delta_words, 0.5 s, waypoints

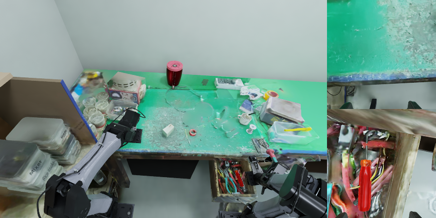R 535 898 313, 8 86 51, 98 -15 10, 60. L -138 685 430, 3 87 49, 100 0 -7, 54. Camera 868, 2 74 67, 100 -3 0

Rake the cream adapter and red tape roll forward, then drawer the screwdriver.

R left 11 up 10 near 6 tipnear 2 tipleft 3 open 1 L right 0 tipaway 0 open 1
